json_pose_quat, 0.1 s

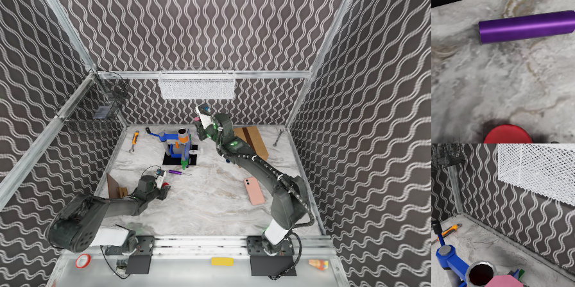R 436 17 350, 75 64 -19, 65 -76 0, 22. L 282 212 14, 67 -22 -71, -31 -95 0, 55. Camera -105 -61 883, 62 0 -79, 0 -100 1
{"right": {"position": [0.436, 0.017, 0.350], "rotation": [0.221, -0.722, -0.267, -0.599], "gripper": 0.022}, "left": {"position": [0.282, 0.212, 0.014], "rotation": [0.062, 0.913, -0.146, 0.375], "gripper": 0.055}}

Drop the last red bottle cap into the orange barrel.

{"right": {"rotation": [0.221, -0.723, -0.266, -0.598], "gripper": 0.011}, "left": {"position": [0.284, 0.211, 0.009], "rotation": [0.061, 0.911, -0.147, 0.379], "gripper": 0.056}}
